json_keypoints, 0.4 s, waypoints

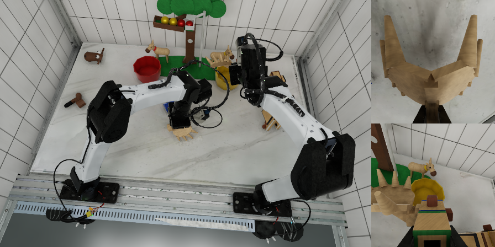R 429 -200 241, 84 3 -54, 16 -97 20, 31. L 260 23 76, -3 19 -98, -97 -24 -2, 13. Camera -147 -41 847, 48 3 -88, 7 -100 1
{"right": {"points": [328.3, -203.5, 306.3, 425.0, -175.6, 236.1, 433.2, -225.0, 246.4]}, "left": {"points": [264.0, 0.2, 193.7, 244.4, 18.6, 75.6, 276.4, 26.7, 76.2]}}

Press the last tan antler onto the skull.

{"right": {"points": [328.3, -203.5, 306.2, 427.5, -190.8, 239.1, 430.7, -210.1, 243.2]}, "left": {"points": [241.5, -20.6, 214.6, 244.4, 2.0, 96.4, 264.3, 3.0, 98.8]}}
